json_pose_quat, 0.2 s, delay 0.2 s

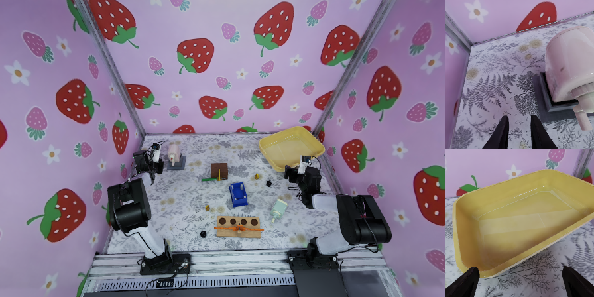R 398 -321 105, 92 -7 -39, -11 -99 -8, 90. L 470 405 104, 82 -1 -57, -15 -97 -20, 23. Camera -128 76 911, 64 -2 -77, -3 -100 0
{"right": {"position": [0.398, -0.321, 0.105], "rotation": [0.004, -0.831, 0.067, -0.552], "gripper": 0.090}, "left": {"position": [0.470, 0.405, 0.104], "rotation": [0.055, -0.878, 0.113, -0.461], "gripper": 0.023}}

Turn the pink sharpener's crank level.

{"left": {"position": [0.429, 0.353, 0.072], "rotation": [0.118, -0.792, 0.185, -0.570], "gripper": 0.000}}
